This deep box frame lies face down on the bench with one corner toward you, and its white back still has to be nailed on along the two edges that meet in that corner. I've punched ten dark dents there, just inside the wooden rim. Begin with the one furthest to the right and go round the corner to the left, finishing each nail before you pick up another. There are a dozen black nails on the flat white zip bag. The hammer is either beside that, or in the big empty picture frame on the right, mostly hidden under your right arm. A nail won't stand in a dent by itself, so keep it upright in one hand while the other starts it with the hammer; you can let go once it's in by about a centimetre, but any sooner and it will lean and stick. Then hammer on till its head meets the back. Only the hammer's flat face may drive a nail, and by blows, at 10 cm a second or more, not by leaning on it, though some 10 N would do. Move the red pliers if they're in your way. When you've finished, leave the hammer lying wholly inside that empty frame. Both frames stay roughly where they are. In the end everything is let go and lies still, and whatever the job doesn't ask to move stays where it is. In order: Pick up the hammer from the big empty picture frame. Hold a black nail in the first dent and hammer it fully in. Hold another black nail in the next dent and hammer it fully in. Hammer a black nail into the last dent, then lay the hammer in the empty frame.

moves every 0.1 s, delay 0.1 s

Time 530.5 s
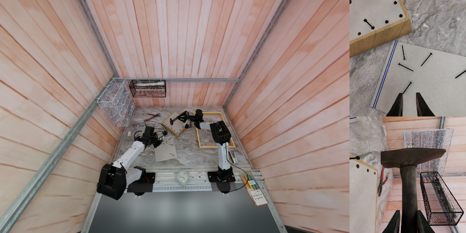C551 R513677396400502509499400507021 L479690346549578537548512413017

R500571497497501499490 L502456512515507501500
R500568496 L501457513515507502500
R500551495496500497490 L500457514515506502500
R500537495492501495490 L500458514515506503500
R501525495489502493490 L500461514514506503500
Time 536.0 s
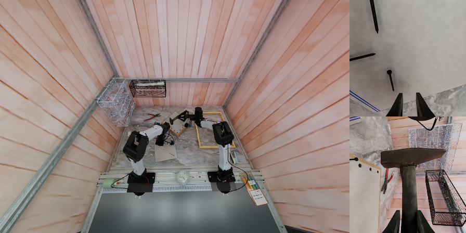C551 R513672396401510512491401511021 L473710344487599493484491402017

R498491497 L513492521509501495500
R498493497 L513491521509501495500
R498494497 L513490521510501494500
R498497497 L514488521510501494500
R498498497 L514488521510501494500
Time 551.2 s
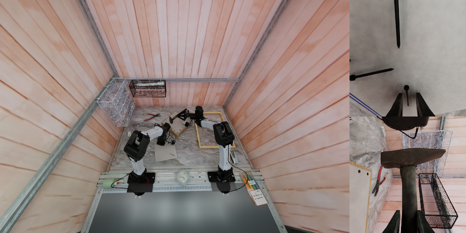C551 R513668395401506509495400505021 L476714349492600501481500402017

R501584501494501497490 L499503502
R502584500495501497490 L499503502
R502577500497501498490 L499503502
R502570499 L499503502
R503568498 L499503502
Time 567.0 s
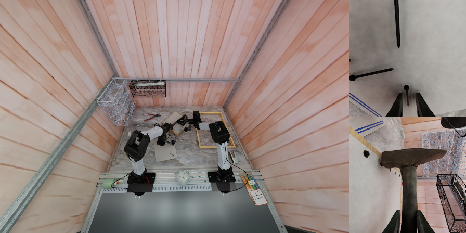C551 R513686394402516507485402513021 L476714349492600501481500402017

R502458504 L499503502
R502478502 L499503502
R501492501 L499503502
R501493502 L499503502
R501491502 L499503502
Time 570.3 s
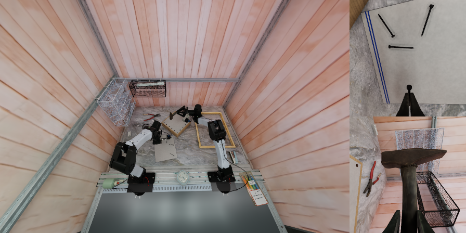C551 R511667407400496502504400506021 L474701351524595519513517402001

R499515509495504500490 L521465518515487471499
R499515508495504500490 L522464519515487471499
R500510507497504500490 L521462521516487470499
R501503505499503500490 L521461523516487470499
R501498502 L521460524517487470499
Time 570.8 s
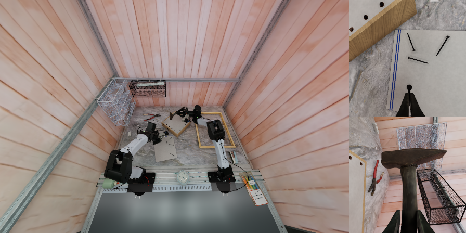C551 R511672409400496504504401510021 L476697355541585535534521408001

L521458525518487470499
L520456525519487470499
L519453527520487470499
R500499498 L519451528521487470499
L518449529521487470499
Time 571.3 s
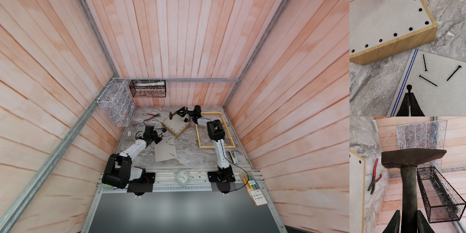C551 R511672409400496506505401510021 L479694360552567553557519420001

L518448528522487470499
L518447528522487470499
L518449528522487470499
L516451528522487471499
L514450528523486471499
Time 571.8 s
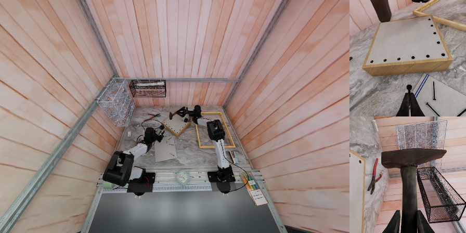C551 R511672409400496506505401510021 L483690368555543572577508436001

L513446527524485471499
L513444527522489477499
R500498499 L512443526519493482499
R500497499 L511445526517497487499
R500497500 L513447526516499490499
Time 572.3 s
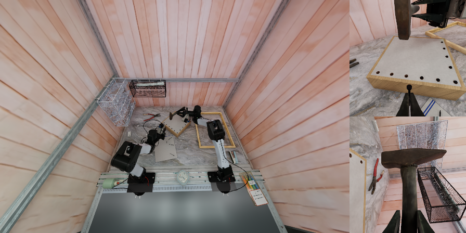C551 R511672409400496506504401510021 L485687376550526583586500449001

R500497500 L515453525514501492499
R500497500 L515459522512501494499
R500497499 L516462522511502494499
R500497500 L516464521510502495499
R500497500 L516471518509502495499
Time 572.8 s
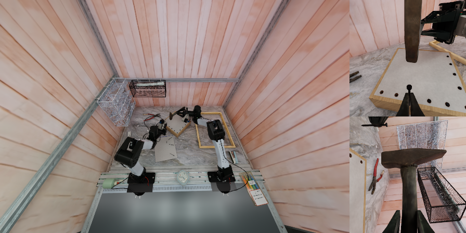C551 R511672409400496506504401510021 L487683385549522584586500450001

R500497500 L515477514509502495499
R500497500 L513482508508502495499
R500497499 L511480505510502495499
R500497500 L511475504511502494499
R500498499 L510475504512502494499
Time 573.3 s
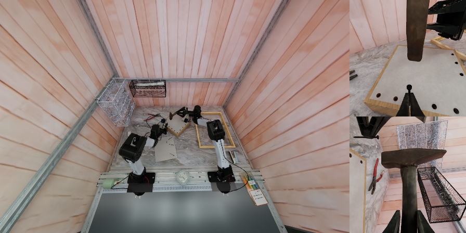C551 R511672409400496506504401510021 L489688388549524584586499450001

R500498500 L510479503511502494499
R500498499 L510481502511502495499
R500497500 L509481500511502495499
R500498500 L509476500511502495499
R500498500 L509475500511502495499
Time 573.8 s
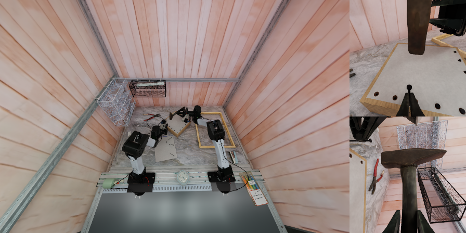C551 R511672409400496505504401511021 L489692388549523584587499450001

R500497500 L510475501511502495499
R500497500 L510479501510502495499
R500498500 L510482500509502495499
R500498500 L509478500509502495499
L509474500510502495499
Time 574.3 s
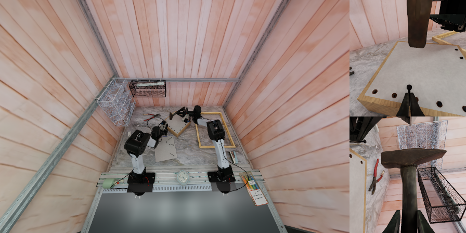C551 R511672409400496505504401510021 L489695388549523584587499450001

L510471501510502495499
L510471501510502495499
L509473500509502495499
L510473500509503495499
L508476500508502496499
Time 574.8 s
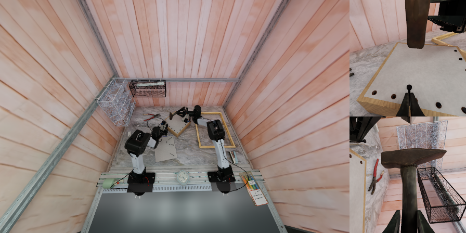C551 R511672409400496505504401510021 L490692388550519585586500450001

L505480501506502497499
L503484501505501498499
L502487501503501498499
L502489501503501499499
L502491501
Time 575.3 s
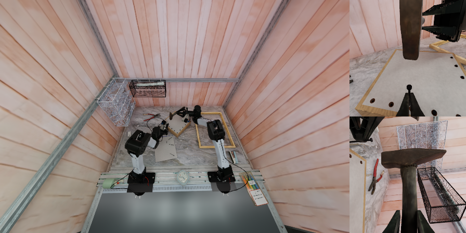C551 R511672409400496505504401510021 L491689388551514585586500449001

L501494501
L501497501
hold
hold
hold
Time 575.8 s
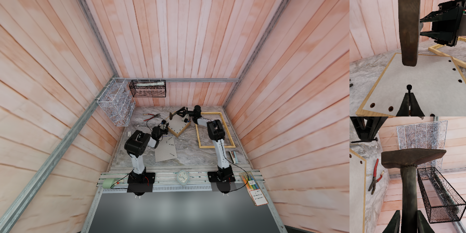C551 R511672409400496505504401510021 L491687388551513585585500448001

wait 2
R497498496 L500508500
R495497491 L501514499
R496497492 L501514500
R495499490 L501521499
R492504489 L501524499
R491510488497501499490 L501525498
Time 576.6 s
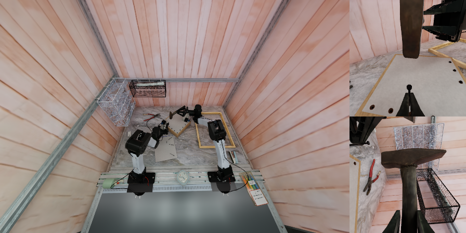C551 R511668408400495505505400508021 L491688389552511585585500448001

R492512492498501499490 L500521498
R493510494 L500519498
R495509495499503499490 L500519498
R495508494498503499490 L500523498497499501499
R494507492498503499490 L500525497497499501499
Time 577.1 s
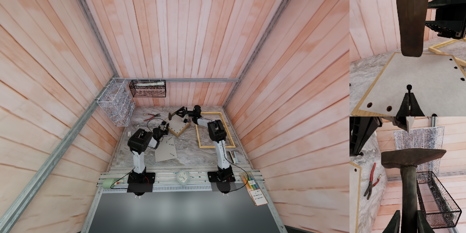C551 R509668404400496504504400509021 L492691389552510585585500448001

R494508494 L499522497497499501499
R495510496 L498517498
R497512499498502499490 L498515498497499501499
R498514500498502499490 L498515498497499501499
R498514500498502499490 L498515498497499501499
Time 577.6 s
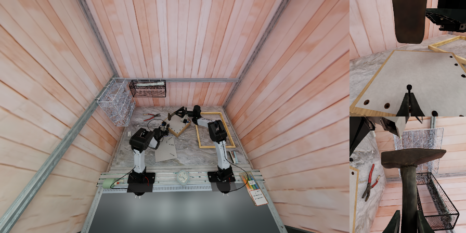C551 R508666403400496504505400508021 L492693389552510585585500448001

R498512500498502499490 L498515498497499501499
R498509500 L498514498497499501499
R498505500 L498511498
R499503500 L498506498
R500503500 L498503498
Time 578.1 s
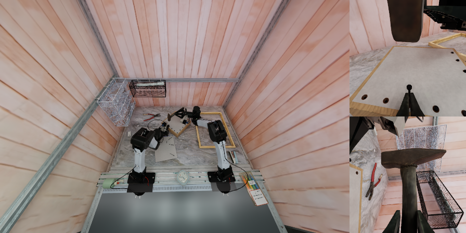C551 R508669403400497507504401509021 L492696389552512585585500448001

R500503500 L499503499
R500503500 L499504499
R500503499 L499504499
R500503499 L499504499
R500502500 L500504499
L500504499
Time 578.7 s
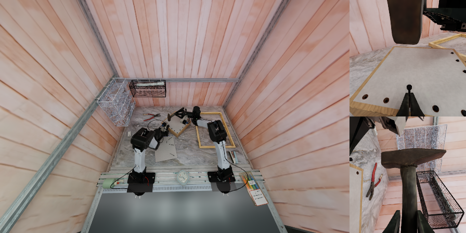C551 R508669403400497507504401510021 L492696388552511585585500448001

L500504499
L499503499
L499503499
R498502498 L499506499
R497504496 L499507499
R497519496 L499509499
R497533497 L499510499
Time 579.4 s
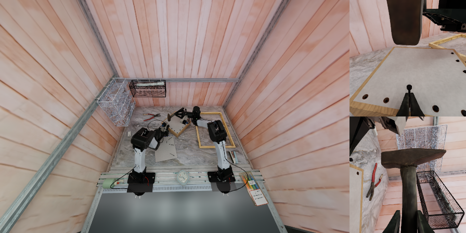C551 R507670402400497506504401510021 L492696388551510585586501448001

R498545499 L499511499
R499557501 L499511499497500501499
R500563501 L499510499496500501499
R500561501 L499510499496500501499
R500526500 L499510499496500501499
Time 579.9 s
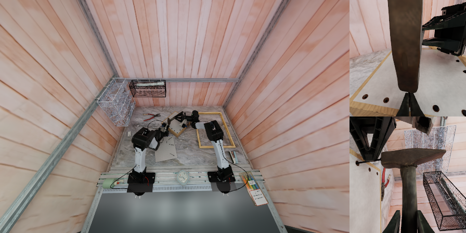C551 R507682402400495506505400508021 L492696388551510585586501448001

R500508500 L499509499496500501499
R500495501495500497490 L499509499496500501499
R500481500495500497490 L499509499496500501499
R500467500495500498490 L500509499497500501499
R500454500 L500509499497500501499
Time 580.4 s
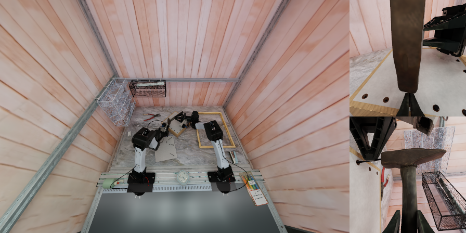C551 R507681402400496506504401510021 L492696388551510585586501448001

R500473500 L500509499497500501499
R500497500 L499508499497500501499
R500523501 L500508499497500501499
R499540501 L500508499497500501499
R499554502 L500508499497500501499
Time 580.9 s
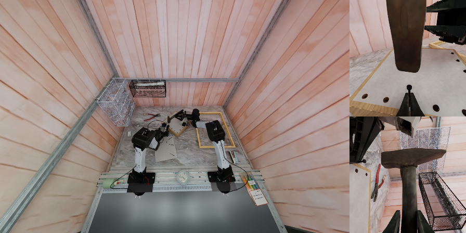C551 R507677401400495506505400507021 L492696388551510585586501448001

R500562502497500499490 L499508499497500501499
R500530500 L499508499497500501499
R500505500498500498490 L500504499
R500492500495500497490 L500504499
R500478500495500497490 L500504499
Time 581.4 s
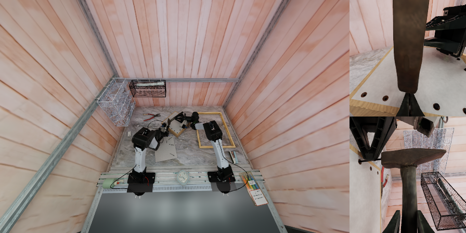C551 R507683402400494506506400506021 L492697388551511585586500448001

R500464500496500497490 L500504499
R500451499 L500504499
R500472499 L500503499
R500499500 L500503499
R500527501
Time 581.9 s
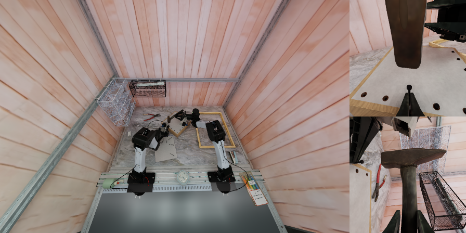C551 R507674402400496506504401509021 L492697388551511585586500448001

R499544501
R499557501
R499562501
R500530500
R500502499 L499498500
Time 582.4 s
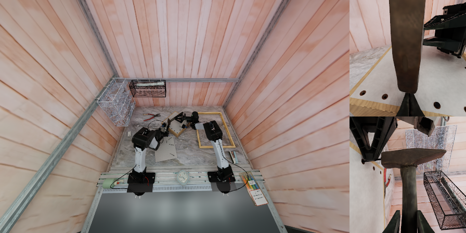C551 R507684402400495506506400507021 L492698388551513585586500448001

R500489499497500498490 L500497500
R500475499497500498490 L500498500
R500461499497500498490 L500498500
R500448498 L500498500
R500470498 L500498500
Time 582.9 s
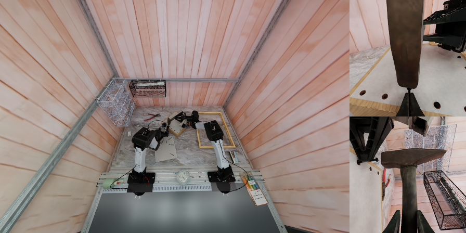C551 R507679402400497506504401511021 L492698388551513585586500448001

R500500499 L500498500
R499529501 L500498500
R499546501 L500498500
R499559501 L500498500
R499563500 L500498500
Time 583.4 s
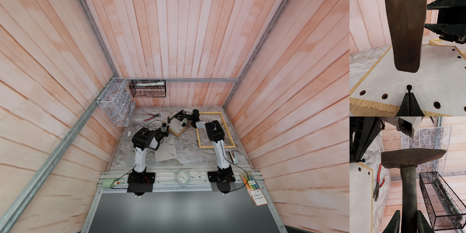C551 R507682402400496506504400509021 L492698388551512585586500448001

R500530499 L500498500
R500502498 L500498500
R500493499497500498490 L500498500
R500492499497500498490 L501498500
R500484499497500498490 L501498500
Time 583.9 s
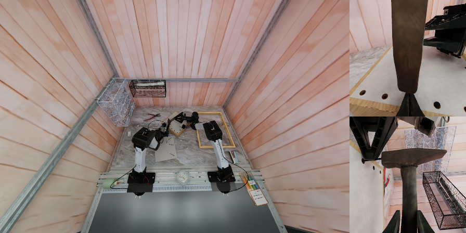C551 R507685402400495506505400508021 L492698388551513585586500448001

R500477498 L500498500
R500472498 L500498500
R500470498 L501498500
R500473498 L501498500
R500478498 L500498500
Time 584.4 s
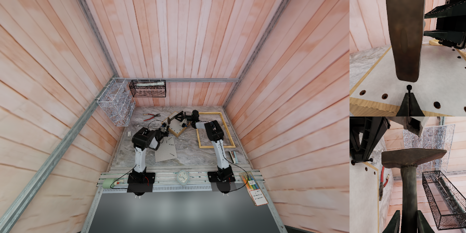C551 R507679402400496506504401510021 L492698388551512585586500448001

R500481499
R500480499 L500498500
R500478499 L501498500
R500476499 L501498500
R500477499 L501498500
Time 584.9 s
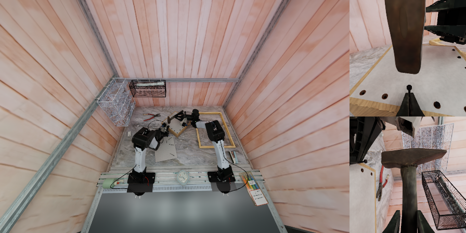C551 R507677402400497507503401512021 L492698388551512585586500448001

R500480499
R500482499 L500498500
R500483499
R499484499
R499487500
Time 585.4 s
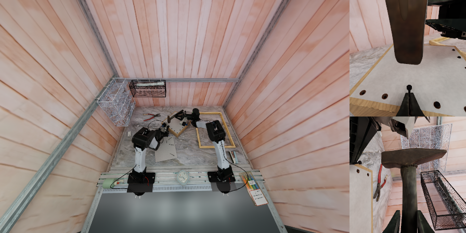C551 R507674402400497507504401511021 L492698388551512585586500448001

R499493500 L501498500
L501498500
hold
hold
hold
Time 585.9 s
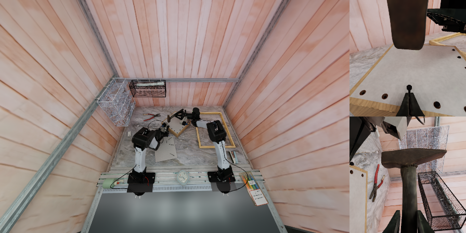C551 R507672401400497506504401510021 L492698388551512585586500448001

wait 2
R500502501
R500502501
hold
R500503500
R500503500
R500503500
R500504500500500498490 L500496500500500500514
R499505500 L500493500500500500512
R499507500499500496490 L500490500500500500509
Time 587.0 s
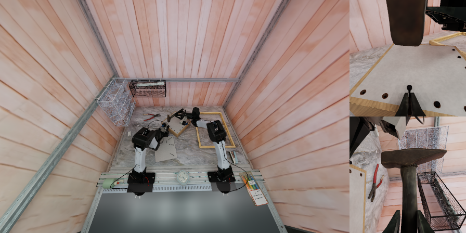C551 R507672402400497506503400509021 L491698388551513585586500449012

R499505500499500496490 L503488501
R499518500 L499485497
R499529500 L496482493
R499539499 L494479490503501498500
R499553499 L493473488505501497500
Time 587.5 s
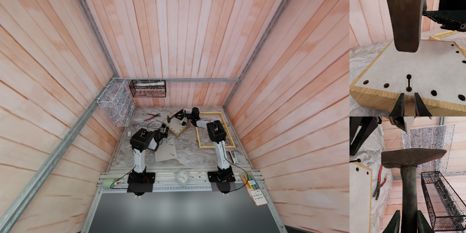C551 R506675402400500507501400508021 L490701383551520584586498449012

R499566499 L491461489509501496500
R500568498497499499490 L490444492512505500500
R501562497 L491435494512509505500
R501535496 L495439495510511509505
R501521495495499496490 L499452493507512511505
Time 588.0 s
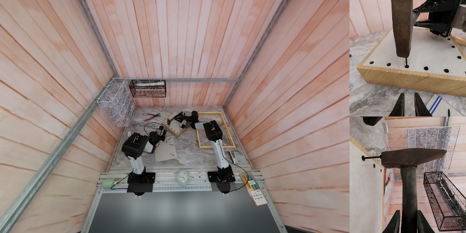C551 R506684403400496506504400503021 L484695376553527580583501445014

R501508495492500495490 L502468491504512512500
R501505495492500495490 L503475496504509509500
R502491495493500495490 L503470501506508507500
R502476495495500496490 L503463505509507505500
R502462495496500497490 L503458507511506504500
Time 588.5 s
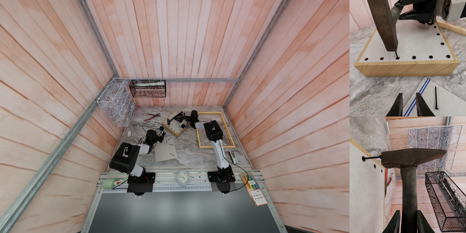C551 R506684403400500507500400508021 L483696369557542571576505435017

R502463494498499498490 L503455510513505502500
R501491495 L503456510513505502500
R500521496 L503456510513505502500
R500544497497499499490 L502453509513505503500
R500558498497499499490 L503451507513506504500
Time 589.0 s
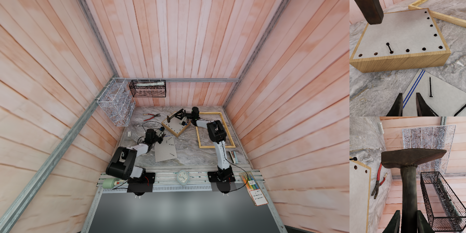C551 R506674402400501507500400506021 L483696365558550564571507430017

R500570497496499498490 L503451506512507505500
R501572496495499498490 L503453504511508506500
R501565495496499498490 L502456502510508507500
R501536494497498498490 L502459502510508506500
R502521494494499496490 L502460503510507505500
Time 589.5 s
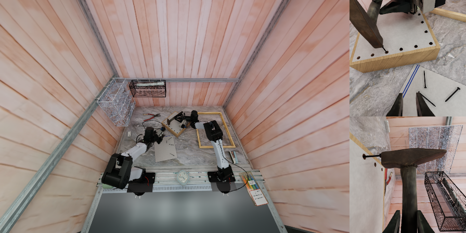C551 R506685403400499507502400504021 L483692361558556559565512425017

R502508494492499495490 L503461504510507504500
R502506494492499495490 L504460508512505502500
R502491494493499495490 L504458509512505502500
R502477493495499496490 L505457509513505502500
R501462493496499497490 L505456509513506502500
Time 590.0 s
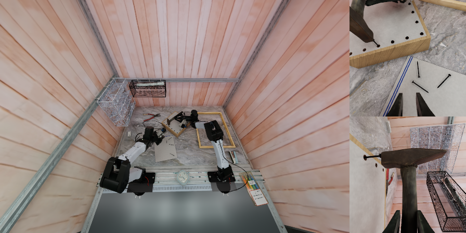C551 R506684403400503507498400509021 L482692357556565551558513420017

R501462494 L504456511514505501500
R501489494 L504458510513505502500
R500518496 L505458509512505502500
R500542497498498499490 L505457508512505503500
R500556497497498499490 L505457506512506504500
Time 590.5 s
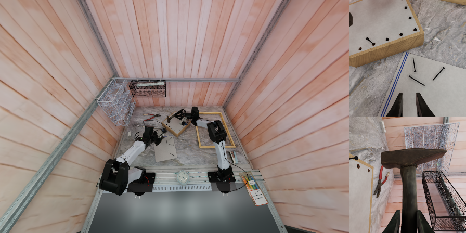C551 R506675403400503508498400507021 L481690354555569546553513416017

R500568496496498498490 L504458504511507506500
R501570495496498498490 L503460502511508507500
R501564494497498499490 L503461501510508508500
R502537493498498498490 L503464502510507507500
R502522493494498496490 L503465503510506506500
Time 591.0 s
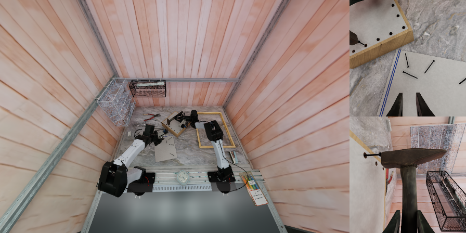C551 R506685403400500508500400503021 L482687349553576538543515411017

R502509492492498495490 L502466505511505505500
R502506492492498495490 L503466508512503503500
R502492492493499495490 L504466509512503503500
R502477493494499496490 L505467510512504503500
R502463493496499497490 L506467510512504503500
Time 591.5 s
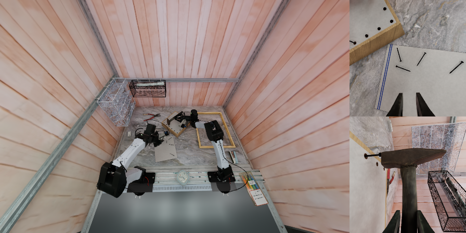C551 R506684403400504508497400508021 L482687345549581532537514408017

R501464493498498498490 L506468512512503502500
R501489494 L506470510511503502500
R500517495 L507471510511504503500
R500540495498498499490 L508471509511504503500
R500554495497498499490 L510475510510505505500
